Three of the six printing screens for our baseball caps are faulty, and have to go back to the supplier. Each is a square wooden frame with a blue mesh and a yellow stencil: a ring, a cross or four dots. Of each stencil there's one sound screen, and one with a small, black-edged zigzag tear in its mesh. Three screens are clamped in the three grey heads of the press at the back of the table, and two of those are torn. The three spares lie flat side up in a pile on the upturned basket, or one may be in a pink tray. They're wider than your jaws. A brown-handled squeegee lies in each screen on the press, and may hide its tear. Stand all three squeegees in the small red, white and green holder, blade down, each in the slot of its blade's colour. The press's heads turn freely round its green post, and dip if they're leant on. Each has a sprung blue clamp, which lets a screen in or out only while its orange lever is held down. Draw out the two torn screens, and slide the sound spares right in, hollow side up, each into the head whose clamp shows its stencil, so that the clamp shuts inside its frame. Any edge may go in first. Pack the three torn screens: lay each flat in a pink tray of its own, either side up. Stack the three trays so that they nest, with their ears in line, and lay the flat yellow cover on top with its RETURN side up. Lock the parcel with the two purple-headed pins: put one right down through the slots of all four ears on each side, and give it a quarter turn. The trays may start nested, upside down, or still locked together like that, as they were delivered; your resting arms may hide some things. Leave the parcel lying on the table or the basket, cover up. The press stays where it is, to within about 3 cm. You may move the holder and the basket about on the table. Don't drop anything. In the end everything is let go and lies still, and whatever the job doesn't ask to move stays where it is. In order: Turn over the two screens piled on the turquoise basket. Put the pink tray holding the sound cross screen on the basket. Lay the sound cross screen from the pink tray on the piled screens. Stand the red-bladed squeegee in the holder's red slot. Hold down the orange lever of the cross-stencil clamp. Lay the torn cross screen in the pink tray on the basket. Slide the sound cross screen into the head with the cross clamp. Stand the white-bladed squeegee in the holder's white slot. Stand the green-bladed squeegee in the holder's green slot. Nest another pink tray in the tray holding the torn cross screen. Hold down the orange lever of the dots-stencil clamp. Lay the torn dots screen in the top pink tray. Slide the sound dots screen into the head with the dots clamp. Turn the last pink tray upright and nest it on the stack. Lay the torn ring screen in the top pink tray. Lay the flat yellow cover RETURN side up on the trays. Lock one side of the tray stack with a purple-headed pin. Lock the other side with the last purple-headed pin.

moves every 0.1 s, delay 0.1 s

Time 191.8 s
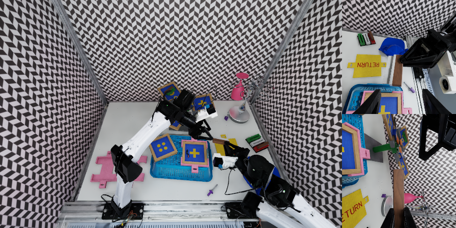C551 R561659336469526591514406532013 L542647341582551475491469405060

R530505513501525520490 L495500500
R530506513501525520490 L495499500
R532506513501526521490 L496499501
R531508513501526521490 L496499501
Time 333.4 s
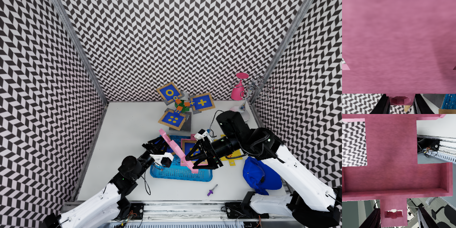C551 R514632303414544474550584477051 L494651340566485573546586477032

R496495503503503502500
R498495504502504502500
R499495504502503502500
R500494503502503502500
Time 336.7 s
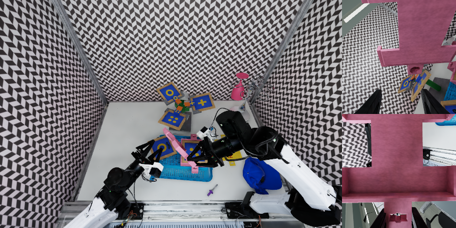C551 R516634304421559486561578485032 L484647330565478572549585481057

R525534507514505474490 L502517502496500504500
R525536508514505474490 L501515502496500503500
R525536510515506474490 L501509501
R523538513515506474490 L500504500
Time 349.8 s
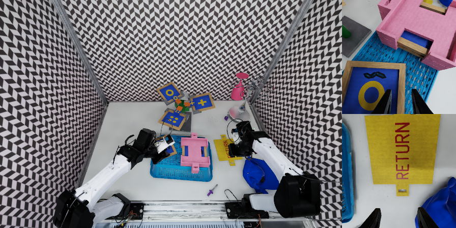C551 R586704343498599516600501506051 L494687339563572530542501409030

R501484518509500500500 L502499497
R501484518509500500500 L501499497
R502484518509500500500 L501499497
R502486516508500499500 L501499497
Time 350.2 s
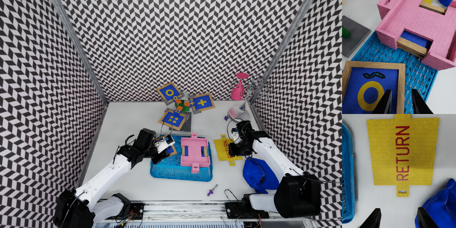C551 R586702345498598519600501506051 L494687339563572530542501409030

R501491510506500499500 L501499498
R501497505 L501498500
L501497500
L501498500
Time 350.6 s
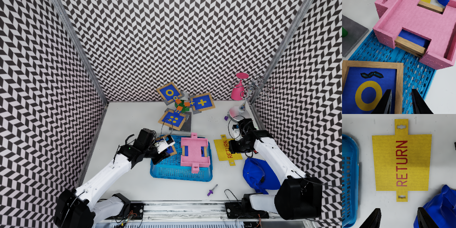C551 R586700348498597524600501506051 L494687338563572528541499409030

hold
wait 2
L498508500501503500500
L496514501501504500500
L495516501500504500500
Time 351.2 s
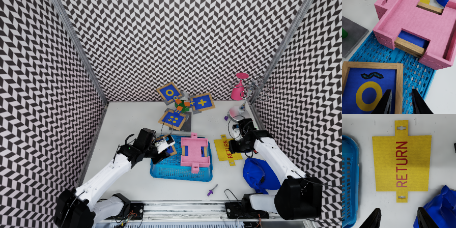C551 R586700348498597524600501506051 L494687339564572528540500408030

L496520500500503500500
L498519499500503499500
L499518499
L499516501
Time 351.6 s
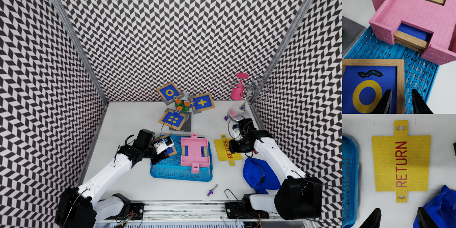C551 R586700348498597524600500506051 L493692339565572526537499407030

L499512501
L499512501
L499513500
L499515500
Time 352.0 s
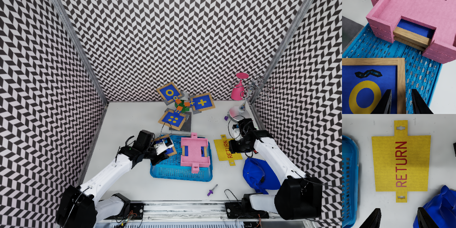C551 R586700348498597524600500506051 L493694339565571526537500407030

L499513500
L499510500
L499507500
L498507500
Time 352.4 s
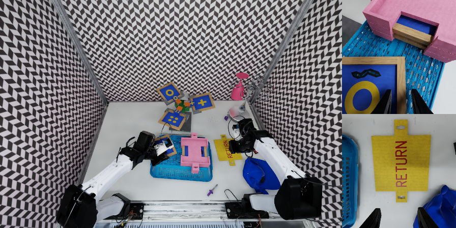C551 R586700348498597524600500506051 L493695339565571526537500407030

L498507499
L498508499
L499506499
L499503500
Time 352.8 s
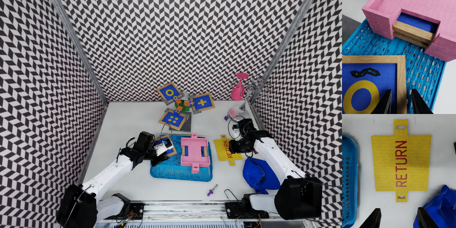C551 R586700348498597524600500506051 L493697339565571526537500407030

hold
L500501500500501500470
L500501499500501500470
L500501499500500501489
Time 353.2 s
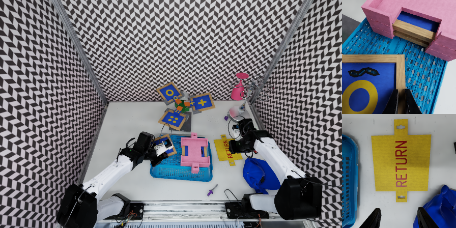C551 R586700348498597524600500506051 L492697339566571526536500407012

L500501499500500501489
L500501500500500501489
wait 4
L499497500
L499493500
L499486500
L498480500
L492472497501498500490
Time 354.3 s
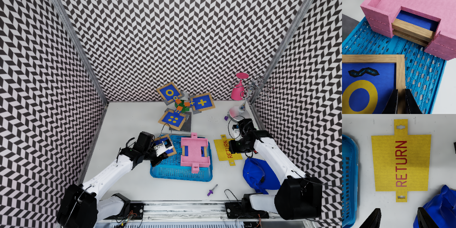C551 R586700348498597524600500506051 L492696338565572524537499407012

L486467492502497499490
L478464483502491499490
L473462479502484499490
L480467482500478500490
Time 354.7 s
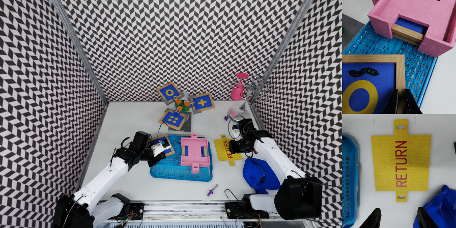C551 R586700348498597524600500506051 L488687334564571530541501409012

L489474487498474500490
L501481494496472500490
L507481502497468500490
L514478507500465498490
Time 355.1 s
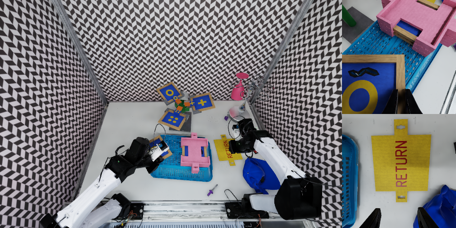C551 R586700348498597524600500506051 L489683328556573539557500418012

L519476511501463497490
L524478514502462497490
L528477516503460496490
L516479516504468496490
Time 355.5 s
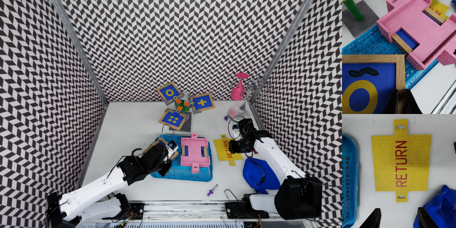C551 R586700348498597524600500506051 L500680327543576549574501433012

L516480515505469495490
L518481513504470495490
L524482510504474496490
L529484508504475496490
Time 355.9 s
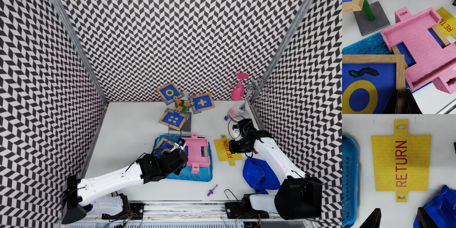C551 R586700348498597524600500506051 L511678328532575558587501451012

L527485508504475497490
L531485507504475497490
L532488507504477498490
L530490508504478498490
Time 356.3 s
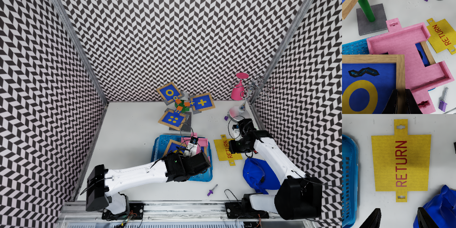C551 R586700348498597524600500506051 L523677329523574563594501465012

L528490509504479499490
L514491507504483500490
L510493510504486501490
L507494512504488502490
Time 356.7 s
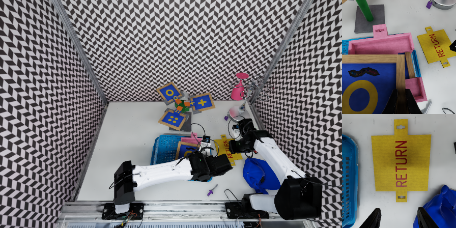C551 R586700348498597524600500506051 L536678330514574565598499481012

L512494514505489501490
L510496514505491502490
L505496512504492503490
L500494510504493502490
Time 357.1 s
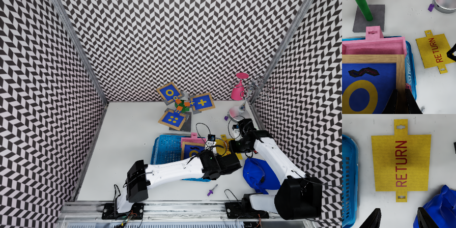C551 R586700348498597524600500506051 L543679332510574566599499486012

L497494510504494502490
L493497511504494502490
L494498512505495502490
L495499514505495502490
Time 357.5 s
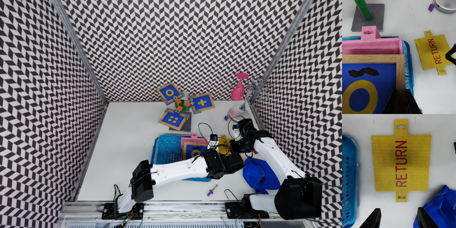C551 R586700348498597524600500506051 L544680333509575566599499488012

L496499515505495502490
L497499515505495501490
L497496513505495500490
L496492511505496500490
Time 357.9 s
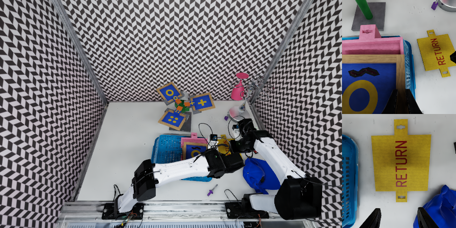C551 R586700348498597524600500506051 L544682334507575566599501489012

L496490510505496500490
L496490510505496500490
L495491510505496500490
L494492509505496501490
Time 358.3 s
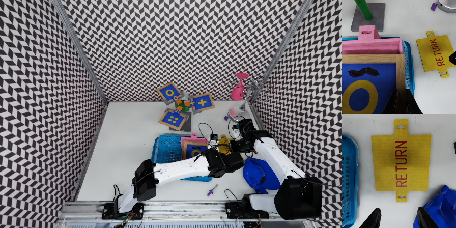C551 R586700348498597524600500506051 L545681335507574567599500490012

L494494508504497501490
L496495505503498501490
L497498502
L498499500
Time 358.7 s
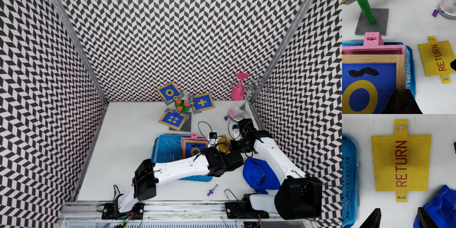C551 R586700348498597524600500506051 L544680337505572570600501492012

hold
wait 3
L500503505
L500504510499499500490
L501505513
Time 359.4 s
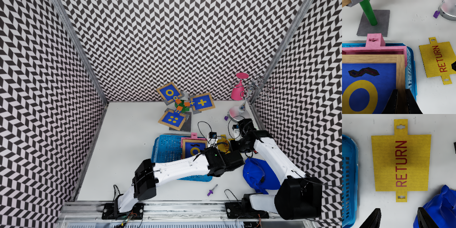C551 R586700348498597524600500506051 L543679338504571570600501493012

L502506513
L504504508500500500490
L505504505
L506506504
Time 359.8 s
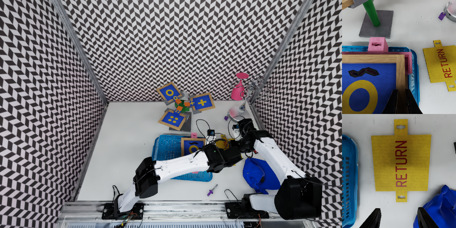C551 R586700348498597524600500506051 L542681341501571570600502496012

L505507504
L504509505
L502509503
L501509502
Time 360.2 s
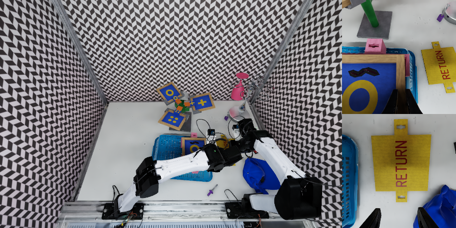C551 R586700348498597524600500506051 L543682343502571570600500496012

L502507501
L502506501
L501506500
L501506500
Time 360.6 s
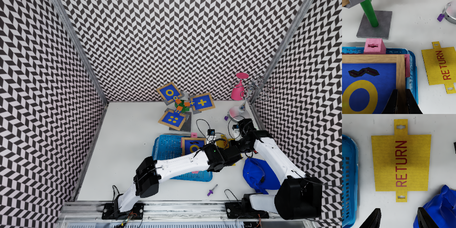C551 R586700348498597524600500506051 L543682343503571570600500496012

L501505500
L501503500
L501502500
L501502499
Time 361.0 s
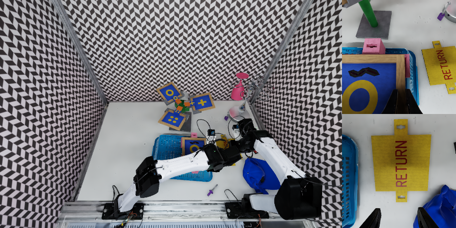C551 R586700348498597524600500506051 L543683343503571571600501495012

L500502498
L500502499
L500502499
L501500499
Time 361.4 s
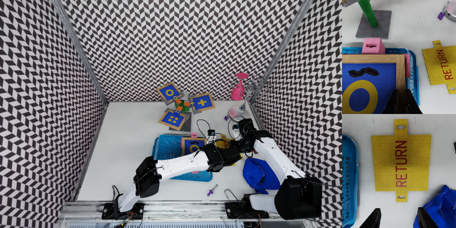C551 R586700348498597524600500506051 L543684343503571570600502495012

hold
hold
L500501499
L500502499
L500503499
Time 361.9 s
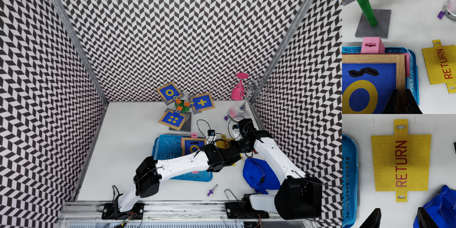C551 R586700348498597524600500506051 L543684343503571570600502495012

L501504499
L502503498
L502504497
L502506497
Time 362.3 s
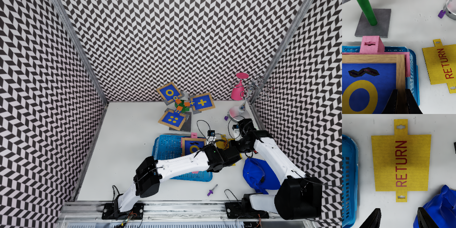C551 R586700348498597524600500506051 L543685343503571570600502495012

L502509497
L502507497
L502506497499500499490
L502506497
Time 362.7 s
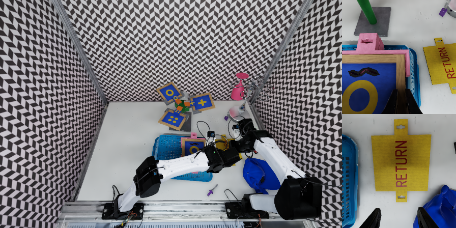C551 R586700348498597524600500506051 L543687343502572570600502494012

L502505497
L501504497
L501503496
L500504496
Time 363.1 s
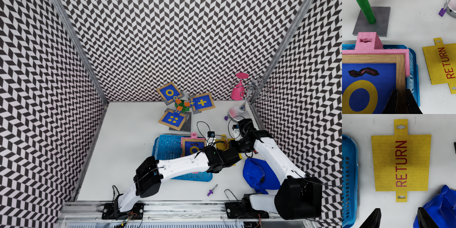C551 R586700348498597524600500506051 L544687343503571570600502494012

L500503496
L500503496
L500503496
L500503497
L500503497499501500514
L500503497499501500512
L500503496499500500510
L498502496
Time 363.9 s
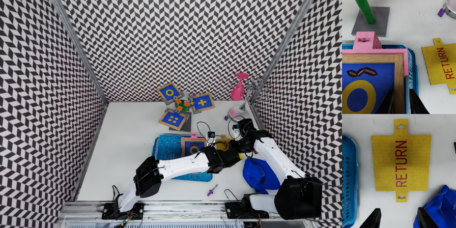C551 R586700348498597524600500506051 L544688343503571570600501494024

L498502497
L497502498
R499503497497500500500 L497495498
R498507493495500500500 L498488498
R499516486490500499500 L498477498
R500522481486500499500 L499467499
R500529476483500498500 L502466502
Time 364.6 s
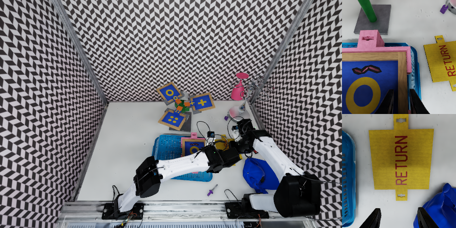C551 R587703346499598519600500506051 L543685342502573568600502494024

R501532474482500498500 L501473503
R503527479486501498500 L498484504
R506522485491501499500 L497488506
R505513492495501499500 L493486507501498498500
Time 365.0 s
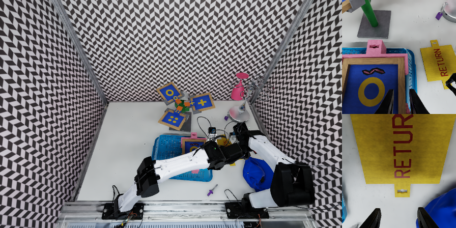C551 R587712340500600502600500506051 L543678342503573568600502494024

R503506497 L490482509501497495500
R503502500 L479476514500495489500
R503501500 L468468518499494485500
R503500500 L467459519500493481500
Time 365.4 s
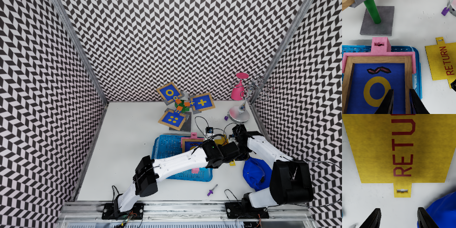C551 R587715339500600499600500506051 L536680343500577564600502497024

R503500500 L471453520501493477500
R502500500 L473457519501493477500
L472463519500494478500
L482470515501495482500
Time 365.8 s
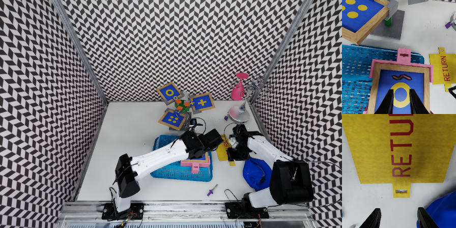C551 R587715339500600499600500506051 L525671347507578562599487504024

L482468515501495482500
L481467515501495481500
L472465518500494479500
L478466516502495482500
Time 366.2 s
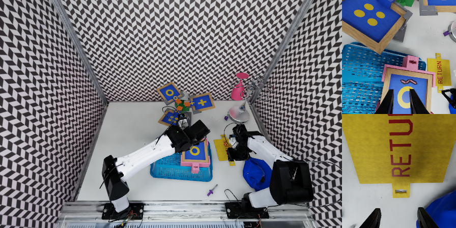C551 R587715339501600499600500506051 L515667352514580559595473513024

L480464515502496482500
L480466515502496482500
L473466517500495481500
L478469515502496484500
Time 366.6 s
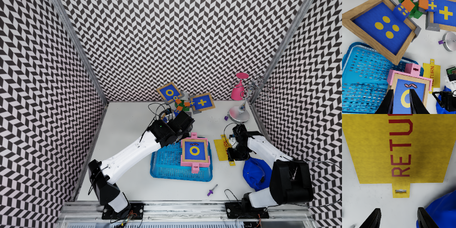C551 R587715339501600499600500506051 L505661356521580557590461521024

L482467512503497484500
L486470510503498485500
L485471512503498486500
L484471513503497487500
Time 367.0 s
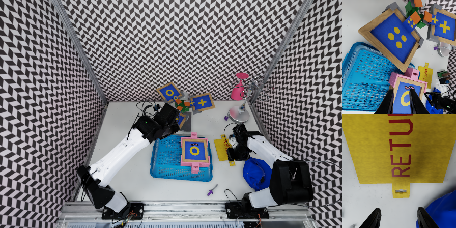C551 R587715339501600499600500506051 L498657358527579555584452527024

L488472510504498488500
L492473508505499490500
L494472506506499491500
L494472506506499492500
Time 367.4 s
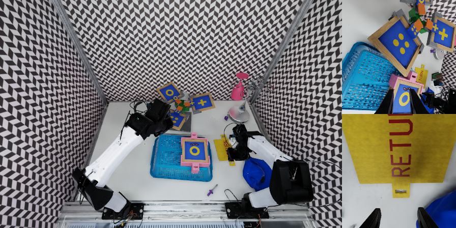C551 R587715339501600499600500506051 L495655360532578554579447530024

L493472507506499492500
L492472508506498493500
L492471507507498493500
L494470506508499493500
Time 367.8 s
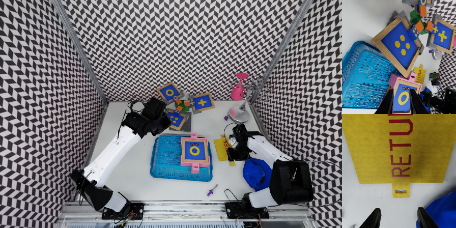C551 R587715339501600499600500506051 L493655361533578552577446533024

L495471506508499494500
L497472505508499495500
L498473505508499495500
L498473506508499496500
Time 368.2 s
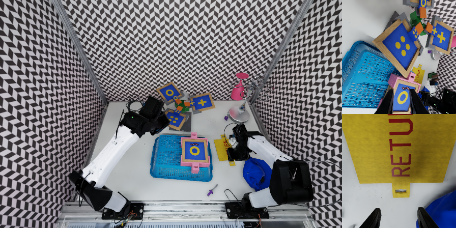C551 R587715339501600499600500506051 L492654361534578552576444533024

L498473506509499496500
L499476505508499496500
L499484504506500498500
L500491505504500499500
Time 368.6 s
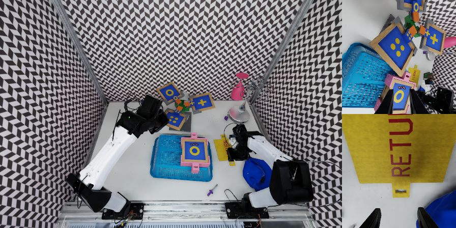C551 R587715339501600499600500506051 L491649361537574556574440530024

L500497505
L501501503
L501502502
L500502502
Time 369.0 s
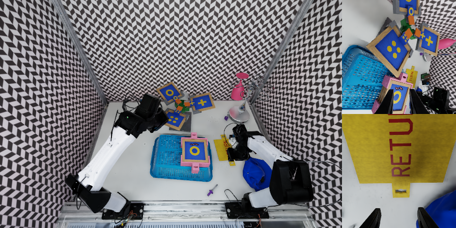C551 R587715339501600499600500506051 L491647362538572558573438529024

L500503501
L500503501
L500503501
L500503501
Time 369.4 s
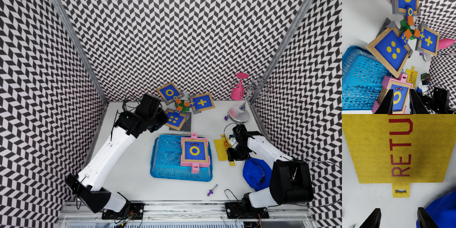C551 R587715339501600499600500506051 L491647363537572558574439529024

L500503501
L500503500
L500503500
L500503500
L500503500
L500502500
L500502500
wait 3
R502509499
R503516498
R503518498
R502520497
R501518499
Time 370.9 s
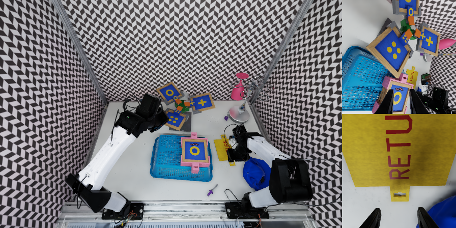C551 R588718338501600498600500506051 L491647363537572558574439529024

R501517499
R501516499
R501512499
R501511499
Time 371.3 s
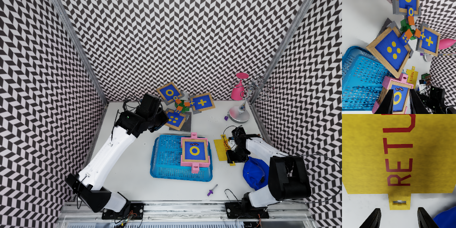C551 R588722339501600499600500506051 L491647363537572558574439529024

R501512498
R501514496
R501512496
R501509497
